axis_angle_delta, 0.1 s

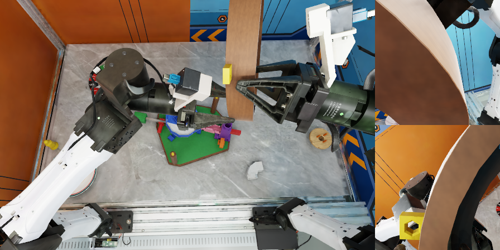R 205 -71 562, 34 94 -6, 78 -32 -54, 41. L 205 -61 474, -17 -99 1, -97 16 -19, 42. Camera 33 21 837, 36 -1 -93, -3 -100 0

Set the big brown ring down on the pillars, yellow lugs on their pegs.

right position: 0.1 0.0 0.5; rotation: 0.52 -0.67 -0.53 1.5; gripper: 4.1
left position: 0.0 0.0 0.0; gripper: 0.0
